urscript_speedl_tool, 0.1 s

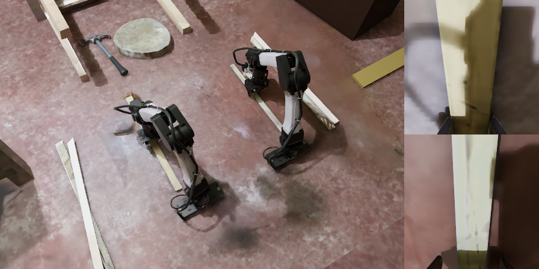R 256 1275 968, 0 100 0, 88 0 47, 50. L -216 1274 694, 1 100 0, 88 -1 48, 33. Camera 1292, 0 87 50, 100 0 0

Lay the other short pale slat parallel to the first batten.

speedl(in_tool([0.002, 0.026, -0.076, 0.00, 0.00, 0.00]), a=5) # right
rq_move(113) # right
speedl(in_tool([0.000, 0.000, 0.000, -0.01, 0.02, -0.01]), a=5) # left
rq_move(255) # left
